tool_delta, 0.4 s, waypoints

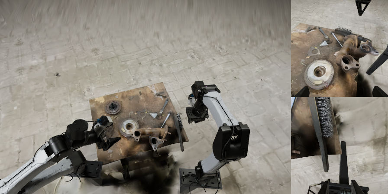R 267 834 425, -5 100 -8, 100 6 7, 31. L -132 761 332, 79 44 43, 50 -6 -86, 86. Camera 977, 1 82 57, 100 -2 0

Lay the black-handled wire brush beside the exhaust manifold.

R483500490500494498501 L500500500500500500500
